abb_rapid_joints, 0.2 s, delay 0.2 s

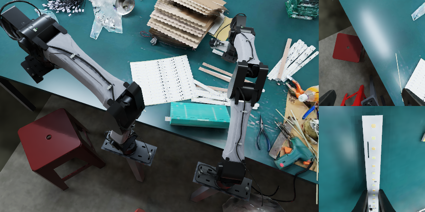R joints 11 148 135 -56 9 -70, 575 -101 23, 36 -8 -93, 91 -17 37, 17. L joints 74 77 100 -85 7 10, 94 455 303, 24 40 -88, 88 -47 2, 92. Camera -211 -1 885, 43 14 -89, 33 -94 1
T_ROB_R: MoveAbsJ [11.3,148.5,135.2,-56.0,8.9,-70.1], vmax, fine, tool0;
T_ROB_R: g_MoveTo 16.9;
T_ROB_L: MoveAbsJ [73.9,77.1,99.7,-84.6,7.3,10.4], vmax, fine, tool0;
T_ROB_L: g_MoveTo 92.0;

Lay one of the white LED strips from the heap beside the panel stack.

T_ROB_R: MoveAbsJ [10.9,148.8,135.0,-54.1,9.3,-70.1], vmax, fine, tool0;
T_ROB_R: g_MoveTo 13.5;
